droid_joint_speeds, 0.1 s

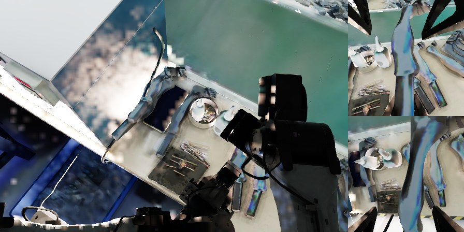R joints 25 109 105 -67 0 33, 391 -44 200, 30 15 -94, -11 -98 -18, 79. L joints -56 87 45 3 -40 -27, 304 -36 149, 86 -15 -48, -18 -98 -1, 24. Camera 150 0 756, 35 20 -91, 50 -87 0

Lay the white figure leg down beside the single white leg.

[0.03, 0.16, -0.09, 0.08, 0.06, 0.06, 0.15, 0.00, 0.00, 0.00, 0.00, 0.01, 0.00, 1.00]
